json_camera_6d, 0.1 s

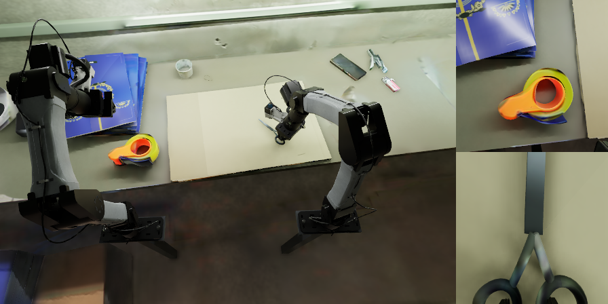R 214 -62 1007, -13 42 90, 68 -62 39, 25. L -372 -120 737, -2 2 100, 100 -4 2, 92. Camera 902, 0 -46 -89
{"right": {"position": [0.214, -0.062, 1.007], "rotation": [-0.720, -0.662, 0.208, 0.682, -0.620, 0.388], "gripper": 0.025}, "left": {"position": [-0.372, -0.120, 0.737], "rotation": [-0.041, -0.999, 0.022, 0.999, -0.041, 0.019], "gripper": 0.092}}

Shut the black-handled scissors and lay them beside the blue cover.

{"right": {"position": [0.179, -0.084, 0.993], "rotation": [-0.648, -0.742, 0.172, 0.750, -0.582, 0.314], "gripper": 0.018}, "left": {"position": [-0.372, -0.121, 0.737], "rotation": [-0.041, -0.999, 0.021, 0.999, -0.040, 0.019], "gripper": 0.092}}
